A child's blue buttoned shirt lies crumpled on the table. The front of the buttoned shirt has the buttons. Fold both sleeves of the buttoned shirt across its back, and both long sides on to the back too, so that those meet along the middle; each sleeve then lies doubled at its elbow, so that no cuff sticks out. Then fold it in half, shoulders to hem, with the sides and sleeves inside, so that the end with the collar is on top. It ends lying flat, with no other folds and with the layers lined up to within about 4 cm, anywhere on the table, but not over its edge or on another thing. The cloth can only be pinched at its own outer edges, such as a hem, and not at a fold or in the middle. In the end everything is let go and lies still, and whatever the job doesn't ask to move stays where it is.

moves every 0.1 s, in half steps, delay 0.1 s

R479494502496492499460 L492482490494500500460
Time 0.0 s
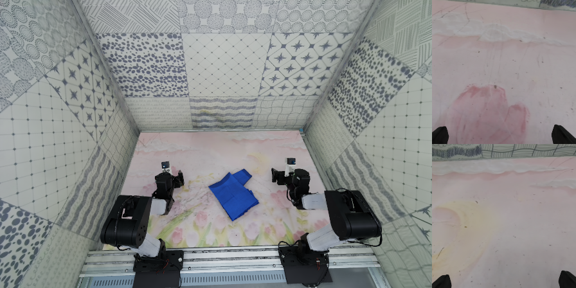C551 R590707374491544589600504507087 L442709368490545589599495513088

R458490503495484496460 L485464477487498501460
R425482509491470494467 L472436459479496501467
R398468516494460492487 L458420449473494501487
R379468519492450492493 L443430427460490502493
R368480514486446490500 L441452403448490500500
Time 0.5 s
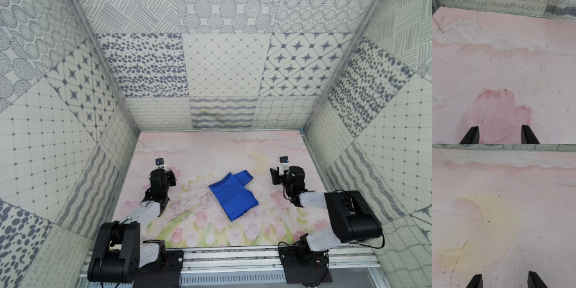C551 R579707375481550585598502521036 L437695364487548587598496517036

R367502509484446489500 L439476382439488496500
R368524506480446488500 L438482369436486493500
R384552500480454488500 L444486371439484490500
R399560498484458489500 L451484375443484487500
R423558500489468493500 L463488391452486485500
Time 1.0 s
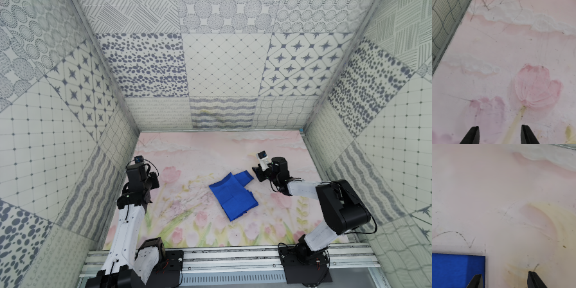C551 R553711377458560568585501552036 L420681344476571567594500533035

R441550503495474496500 L472488403461488485500
R463522507500484500500 L493496434472496488500
R475498510506488502500 L505498458484502491500
R479478515509492505500 L512500478491504495500
R479474515509494505500 L508494488
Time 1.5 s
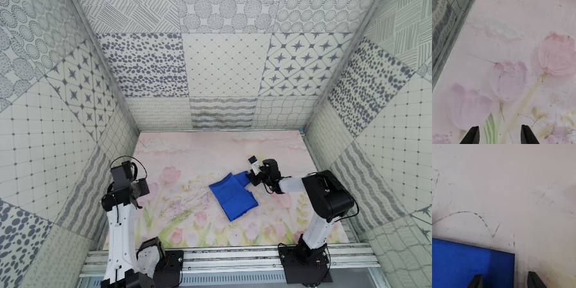C551 R548720376455566560581502559036 L416681333477582552592501539035

R481476516509494505500 L504490495
R482478514509494505500 L503488497
R484482512507494504500 L501486498
R490490506503496503500 L500488500
R496498501 L500494500
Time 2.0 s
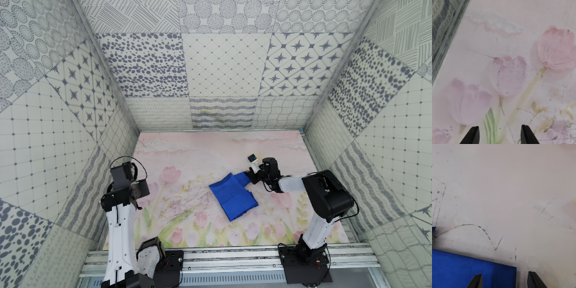C551 R546717378452562561579501561036 L417680332478583552592501539035

R498502499
R501504498
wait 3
R507504498500506500500
R514506493500510500500
R519524493500516500500
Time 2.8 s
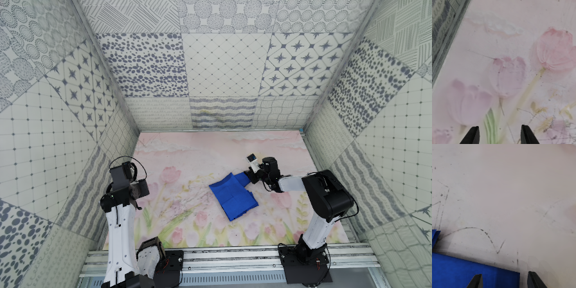C551 R545717378451562562579501561036 L417680332478582552592501538035

R526542488498518499500
R522546489498516499500
R519540493498512499500
R513520497500510500500
R512514495498508499500
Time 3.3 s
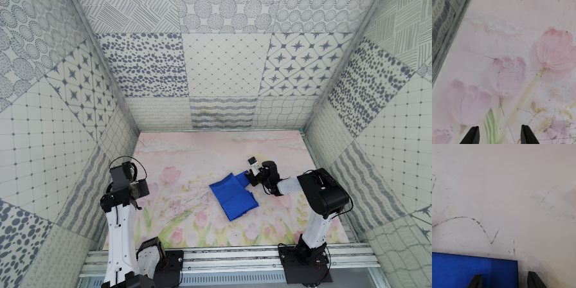C551 R547722377454561564582500558036 L417680332478582552592501538035

R512514493496508499500
R513516491496508499500
R511516491496506499465
R511516489496506499465
R509516488494504498486
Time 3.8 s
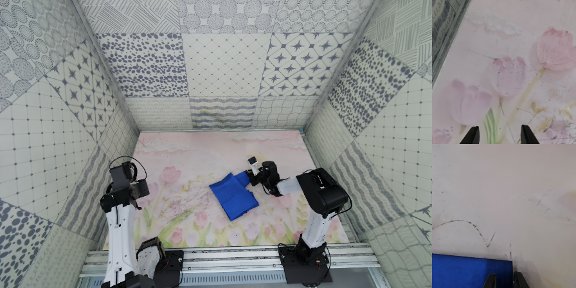C551 R548722378455560566583500556011 L417680332478582552592501538035

R509514490494504498490
R506514491494502498490
R506514491494502498490
R505514491495500496490
R505512491495500496490
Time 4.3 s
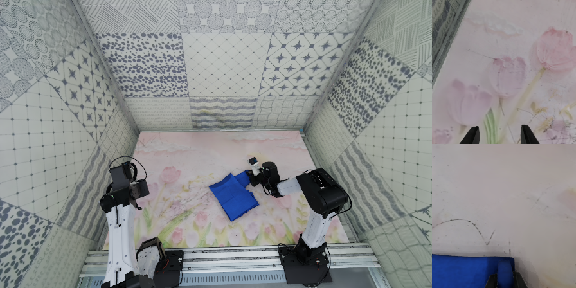C551 R548722378455560567583500555011 L417680332478582552592501538035

R505512491495500496490
R505512491495500496490
R504512493495500496490
R502512492495500496490
R504512493495500496490
R502512492494500498490
R504512493494500498490
R502512492494500498490
R502512492494500498490
R504512493494500498490
R504512493494500498490
R502512492494500498490
R502512492494500498490
R502512492494500498490
R504512493494500498490
R502512492494500498490
R502512492494500498490
R502512492494500498490
R502512492494500498490
R502512492494500498490
R502512492494500498490
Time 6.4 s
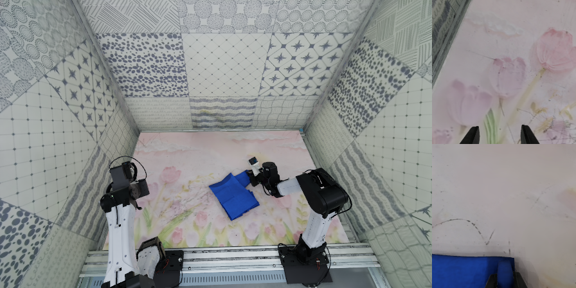C551 R548722378456560567583500555011 L417680332478582552592501538035

R502512492494500498490
R504512493494500498490
R504512493494500498490
R502512492494500498490
R502512492494500498490
R512500493497502497490
R521488491497504495490
R534468490502506492490
R543448495511506489490
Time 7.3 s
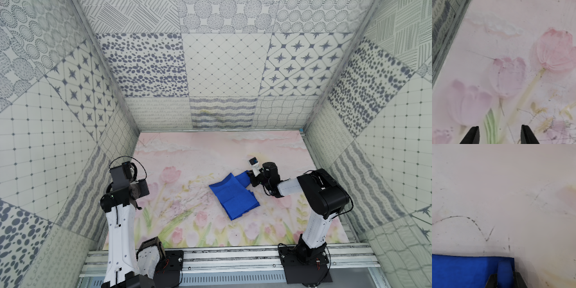C551 R549722375458562566584500554011 L417680332478582552592501538035

R548426505523506485490
R551402520533506484490
R556368530545508481490
R563344536551510479490
R576322533557512472490
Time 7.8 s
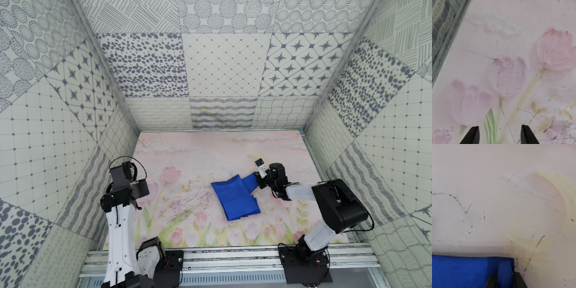C551 R561712372470563572586485549011 L417680332478582552592501538035

R585314531559514466490
R595308526561516459490
R599304523563518453490
R599294523562520448490
R598280522565522445490
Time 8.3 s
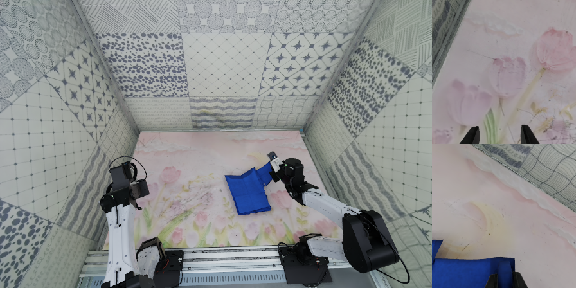C551 R576689373488549587582456536011 L417680332478582552592501538035

R593262523565524445490
R590252520565528443490
R587246515561530444490
R585244508559532443490
R585240500556534445490
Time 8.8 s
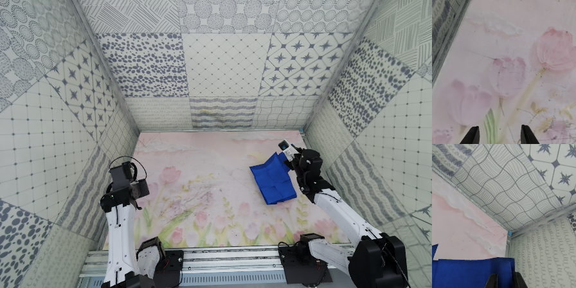C551 R594657377516524596561422509011 L417680332478582552592501538035

R581238493556536447490
R576234487553536450490
R573236484548538453490
R569238481544536458490
R565242476542534462490
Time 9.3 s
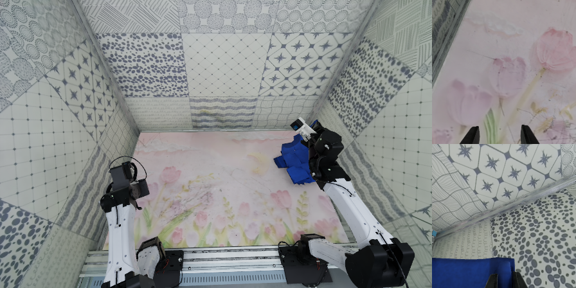C551 R607621380539499592534407485011 L417680332478582552592501538035

R560250471538530467490
R555256467535528470490
R547274463532526475490
R543292462529524479490
R535320462523518483490
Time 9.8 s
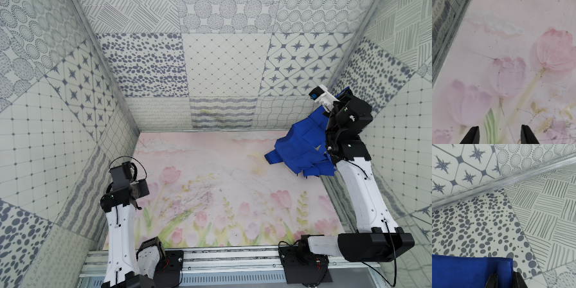C551 R617585382551483584514405473011 L417680332478582552592501538035

R532338459522516487490
R527356455521512491490
R522366456521508493490
R520380458520506495490
R516392457520504495490
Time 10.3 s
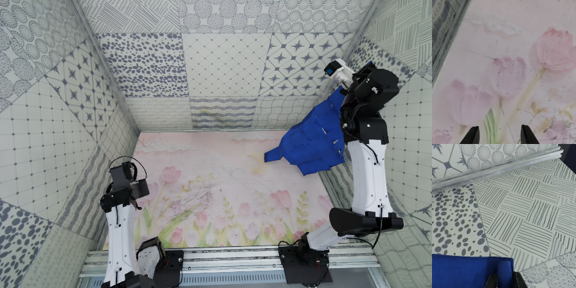C551 R622568383556480580507405471011 L417680332478582552592501538035

R510416457519502497490
R505434458519502497490
R503444459519502497490
R503440459524500496490
R501432457528500495490
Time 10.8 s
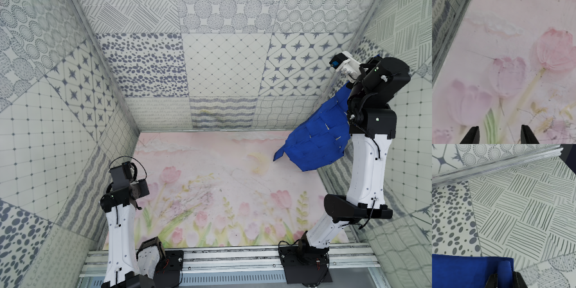C551 R623565383558484580507403475011 L417680332478582552592501538035

R500426454530500496490
R500428454530500496490
R499432456528500497490
R499444465523500498490
R497456472519500499490
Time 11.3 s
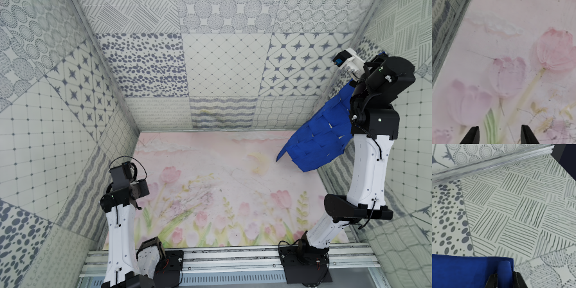C551 R624559380558477578506405468011 L417680332478582552592501538035

R496474484513498499490
R497490495
hold
R499508510
R499512512
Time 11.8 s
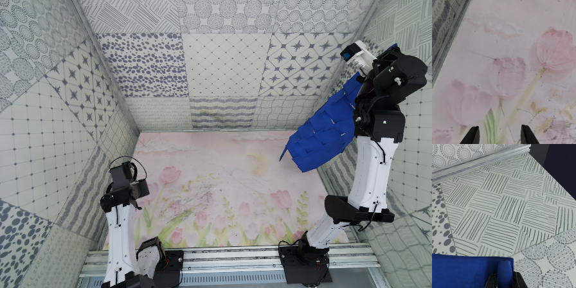C551 R624554376558471576505408461011 L417680332478582552592501538035

R499512512
R501512513
R500510508
R500508506
R500508506
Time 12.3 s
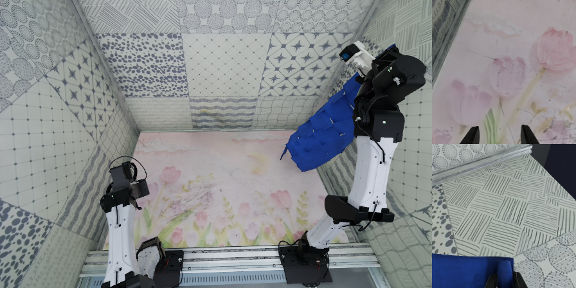C551 R624555377558472577505408462011 L417680332478582552592501538035

R501504502
R501504502
R501504502
hold
hold
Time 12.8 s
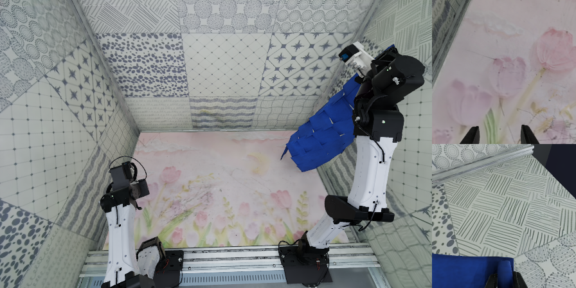C551 R624555377558473577506407463011 L417680332478582552592501538035

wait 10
L510490501512502495500
L520480501525504492500
L538464504543508487500
L549450509556512484500
L560438514568518479500
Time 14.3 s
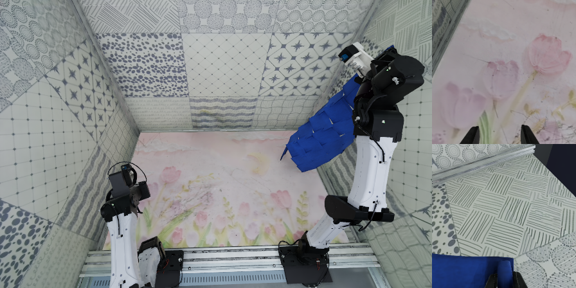C551 R624555378558473577506407463011 L420678331481576562593494537035

L568432518575522477500
L573424520577530475500
L579418521577536475500
L580410520577542475500
L585408517577548477500
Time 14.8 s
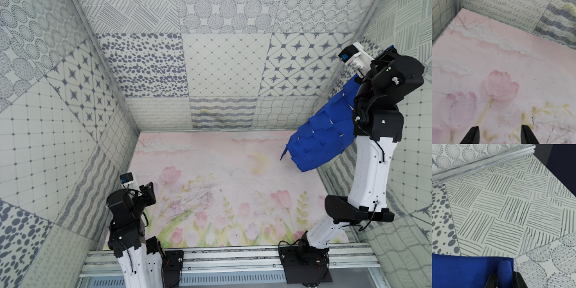C551 R624555378558473577506407463011 L431669331497543590594470517035

L586400511577554484500
L589394508578560488500
L591390502576564494500
L593386494575566498500
L597380487575568506500
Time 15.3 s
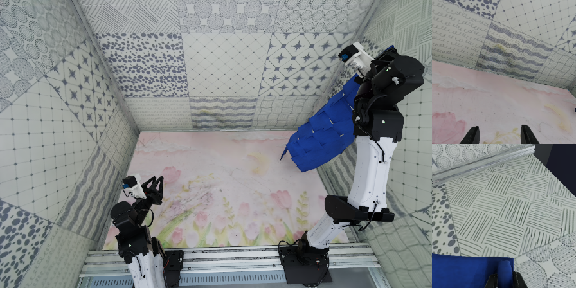C551 R624555378558473577506407463011 L444658334528502596588459475035

L600382484574570512500
L593386478570564517500
L589390470569560521500
L576402463565550522500
L566408462560542523500
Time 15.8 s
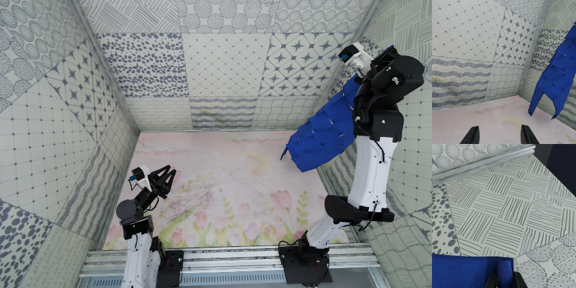C551 R624555378558473577506407463011 L461645336566474570567478429035

L545422465547528517500
L529442470534516513500
L517462476521508508500
L511474484514506504500
L509478490508504502500
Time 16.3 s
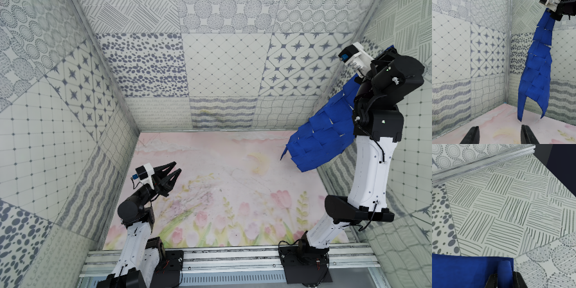C551 R624555378558473577506407463011 L465638333574467558560496420035

L508482494506504502500
L505488497
L502494501
hold
hold
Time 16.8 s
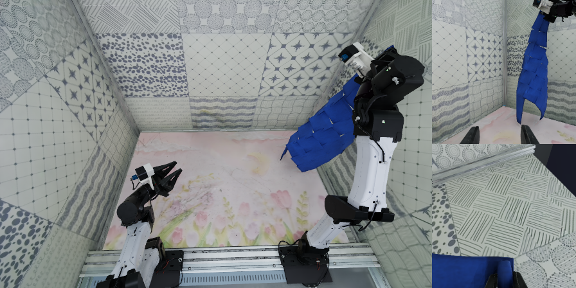C551 R624555378558473577506407463011 L466635332576466556559499419035

hold
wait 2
R486500496500496500490 L485506502491490495500
R473500493500492500490 L468510504484480491500
R453496481502486499490 L447520504475466487500
R435482464507478498490 L428536514463454482500
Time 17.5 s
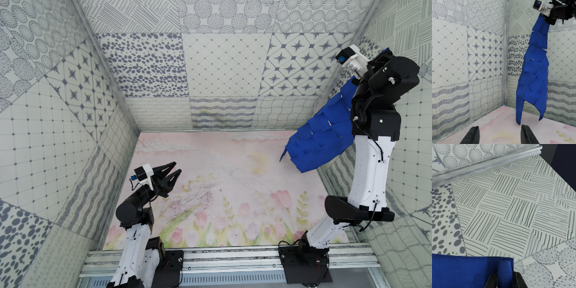C551 R623559380557476579506406466011 L465634330574467559561497421035

R423466446513472499490 L415566525448444478500
R417456438516468500490 L406590533436438474500
R401460438516460500490 L401610537427434478500
R387470442514454502490 L401618535424434482500
R370476444512446501490 L406616526424434490500
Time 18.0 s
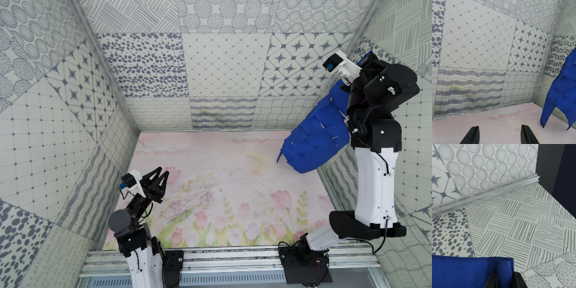C551 R607558373540475588513406468011 L452640330546478586582475449035

R359476441512440501490 L410618517422438497500
R349476436510434501490 L410620511420440505500
R345476431510432503490 L410620505418444511500
R343480430509430505490 L411624501415450516500
R342488432505428504490 L416620496416456521500
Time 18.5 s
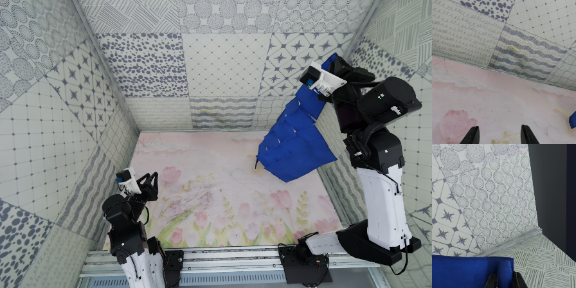C551 R573555362497471596528408473011 L435656334509524597592461501035

R345490437504430501490 L420610489416464527500
R345490437504430501490 L423600485417470529500
R347490436503434503490 L426588482421476532500
R351488439503436503490 L431578481425482532500
R362484442503444503490 L442564478436486528500
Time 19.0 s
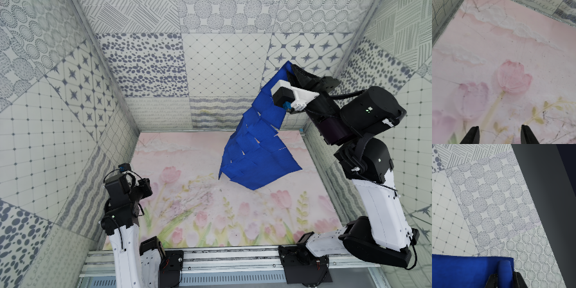C551 R540556350454472584537408489011 L423673335488569571593482533035

R378480444503448505490 L448548478448490525500
R400480448503456505490 L466532480466494520500
R416482452503462505490 L478510484482498514500
R429484458501468504490 L489502489491500510500
R434486459501472504490 L491500494496500507500
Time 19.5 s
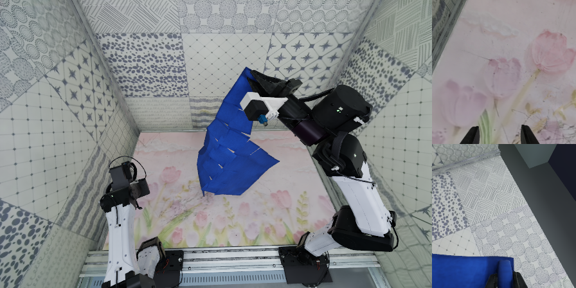C551 R519555343434471569539408499011 L418680333480582553592497539035

R445488464501478502490 L493502496
R455490469501482502490 L494502498
R475490479501490502490 L496502499
R492490485499494502490
R501490488
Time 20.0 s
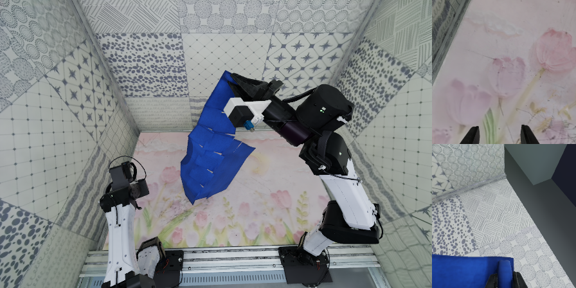C551 R508555339426470561539408503011 L417680332478582552592500539035

R506488487
R503490488
R501492490
R503492490
R500496494
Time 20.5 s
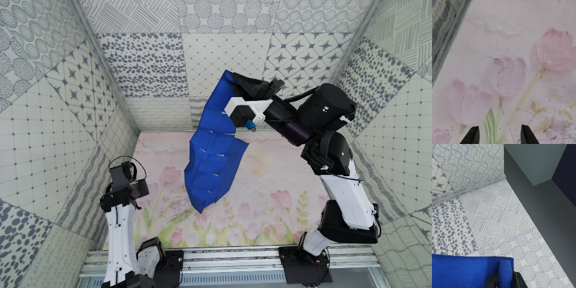C551 R509554338426470560540409503011 L417680332478582552592500539035

hold
hold
hold
hold
hold
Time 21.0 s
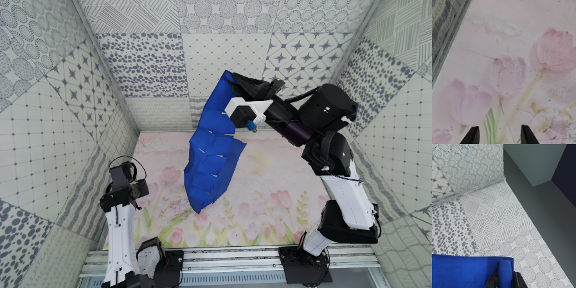C551 R509554338426470560540409504011 L417680332478582552592500539035

hold
hold
hold
hold
hold
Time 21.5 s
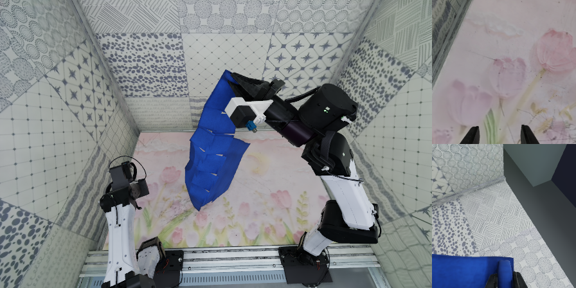C551 R509554338426470560540409504011 L417680332478582552592500539035

hold
R507510504502502501490
R514520508502506501490
R532532513502512501490
R553520512505516505490
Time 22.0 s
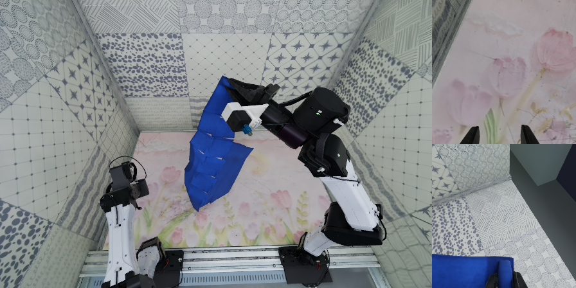C551 R507561339424475561536407507011 L417680332478582552592500539035

R577508515509522511490
R586502519511526513490
R597514526511532511490
R601528534510538509490
R611546542511544507490
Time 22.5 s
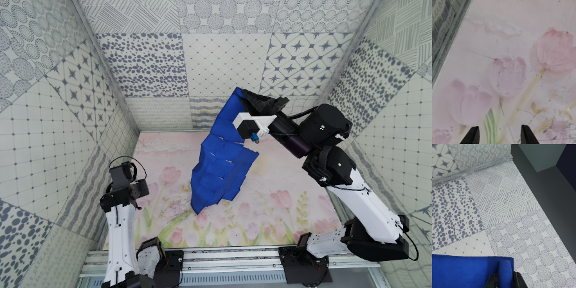C551 R518568343433474569538407502011 L417680332478582552592500539035

R620550547511548507490
R631552550511552505490
R638550550513554506490
R643552547513556506490
R641556546513556506490
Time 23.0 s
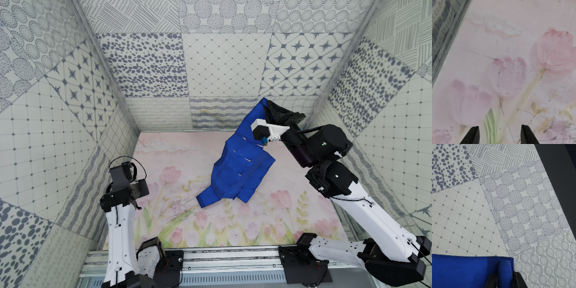C551 R541584354457474587536407490011 L417680332478582552592500539035

R639556546512556503490
R637556545512556503490
R634558542512554503490
R628560539512550501490
R618556532510546501490
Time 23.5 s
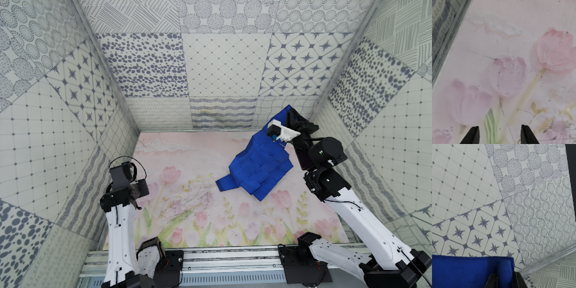C551 R567601366490474596529407478011 L417680332478582552592500539035

R607550527512542501490
R588538520512534501490
R577540521511530499490
R566536516507526498490
R560534514507524498490
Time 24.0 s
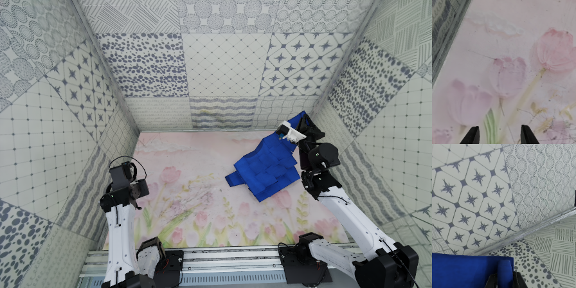C551 R586614374515472595523408469011 L417680332478582552592500539035

R551528510507520498490
R545526508505516497490
R532516503505512497490
R521508498503508497490
R512504495503506497490
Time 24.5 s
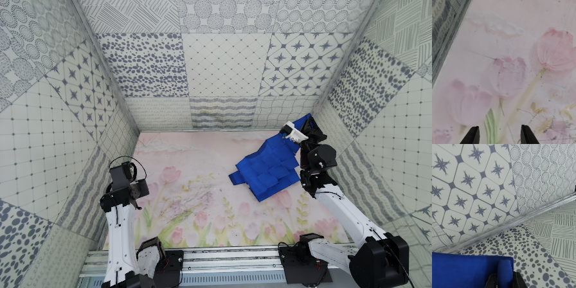C551 R593618376522470593521409465011 L417680332478582552592500539035

R510506494
R512508495
R511510497
R509510496
R507504496
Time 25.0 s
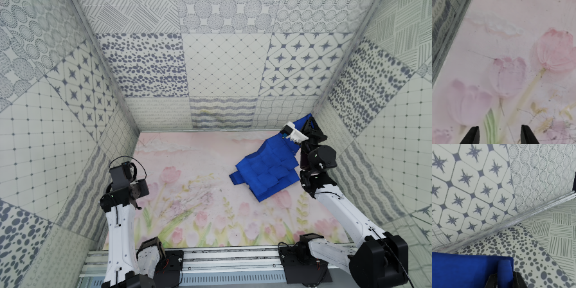C551 R593619376523469592519408465011 L417680332478582552592500539035

R503500497
R503496497
R501496496
R501496498
hold
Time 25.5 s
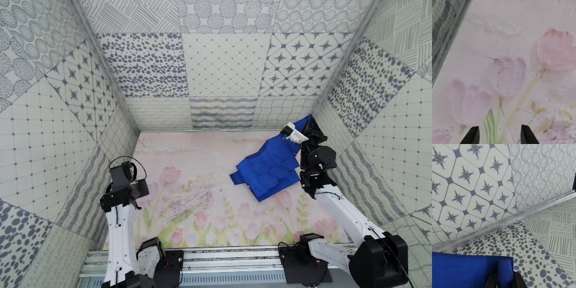C551 R594619376524469592518408465011 L417680332478582552592500539035

hold
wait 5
L523504506499504498500
L548510515495506495500
L581518524491508494500
L596526528488506492500
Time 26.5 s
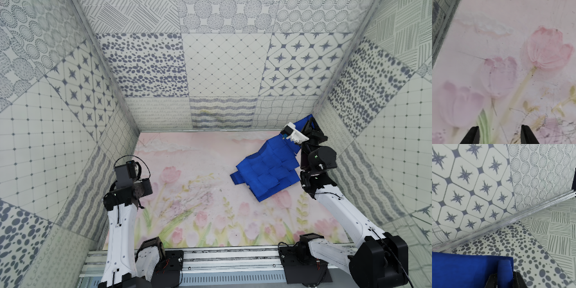C551 R594619376524469592518408464011 L423680335482583553594499533035

L610532532487502494500
L615530535489496495500
L615524542492492498500
L614514552498486499500
L614508560504482501500
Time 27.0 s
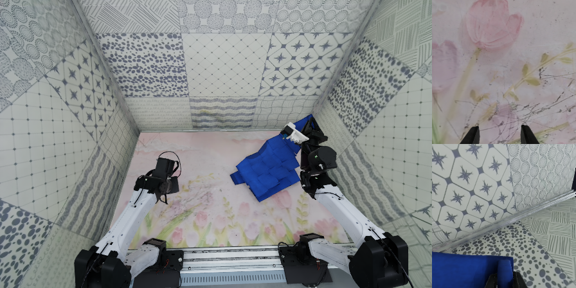C551 R594619376524469592518408464011 L453690341492590543598500520035

L618508561508480502500
L620510562509478505500
L620512562511474505500
L620514562513472506500
L620518562515470506500
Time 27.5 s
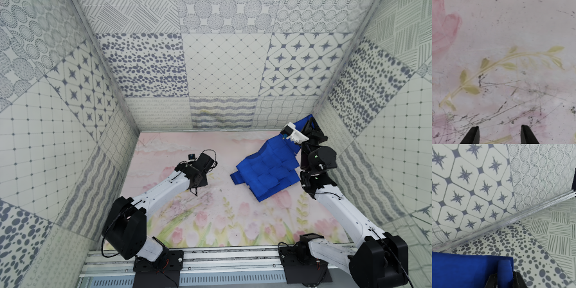C551 R594619376524469592518408464011 L479695350489590542597502522035

L619522559517470507500
L616526554517470507500
L609534548516470509500
L603540547518470509500
L588552541516476511500
